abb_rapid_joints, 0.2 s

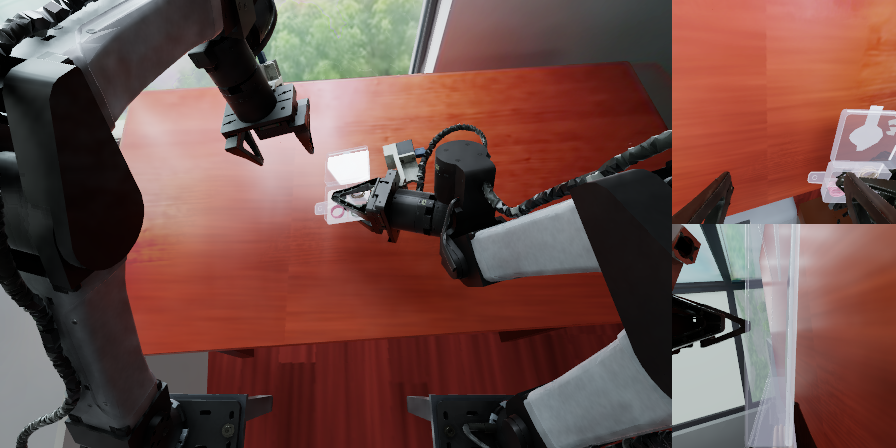R joints 17 104 28 48 -50 68, 310 -4 70, 33 89 -31, -11 -29 -95, 11. L joints -14 124 107 -78 18 -16, 375 82 98, -14 -28 -95, 7 -96 27, 80. Camera 53 -3 559, 40 1 -91, 0 -100 -1
T_ROB_R: MoveAbsJ [16.7,103.7,27.7,47.9,-49.8,68.4], vmax, fine, tool0;
T_ROB_R: g_MoveTo 11.4;
T_ROB_L: MoveAbsJ [-14.1,123.6,106.9,-77.7,17.9,-16.2], vmax, fine, tool0;
T_ROB_L: g_MoveTo 79.7;

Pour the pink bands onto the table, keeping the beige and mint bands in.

T_ROB_R: MoveAbsJ [16.7,103.5,27.7,47.9,-49.8,68.4], vmax, fine, tool0;
T_ROB_R: g_MoveTo 6.7;
T_ROB_L: MoveAbsJ [-7.8,120.0,103.6,-79.6,17.0,-7.5], vmax, fine, tool0;
T_ROB_L: g_MoveTo 79.9;
